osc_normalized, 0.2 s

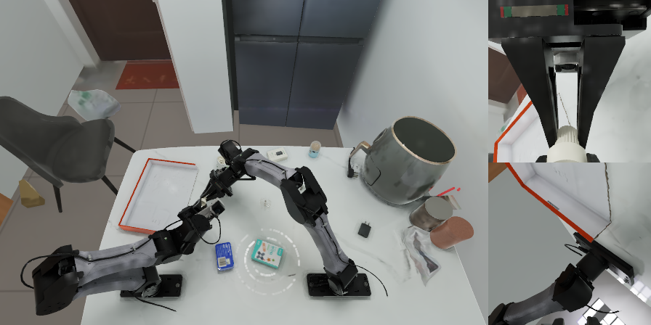R 273 139 127, -46 78 -42, -37 -60 -71, 16. L 240 145 139, 91 -12 -40, -39 -58 -72, 24. Camera -166 -24 980, 57 2 -82, 0 -100 -3

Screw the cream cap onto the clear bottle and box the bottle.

[-0.001, 0.001, -0.002, 0.000, 0.000, 0.000, 1.00, 0.000, 0.000, 0.000, 0.003, -0.002, 0.002, 0.02]
